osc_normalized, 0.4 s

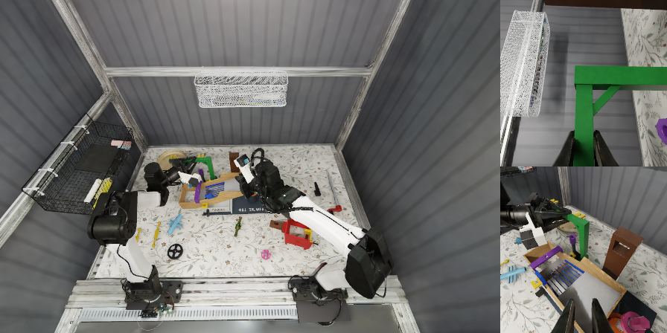R 340 -15 259, 64 64 -42, 70 -71 -1, 16. L 483 195 195, 72 -69 -1, -2 0 -100, 16. Camera -119 -55 894, 63 0 -78, -1 -100 -1

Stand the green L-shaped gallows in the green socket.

[0.000, 0.000, 0.000, 0.000, 0.000, 0.000, 0.67, 0.000, 0.003, -0.056, 0.000, 0.000, 0.000, 1.00]
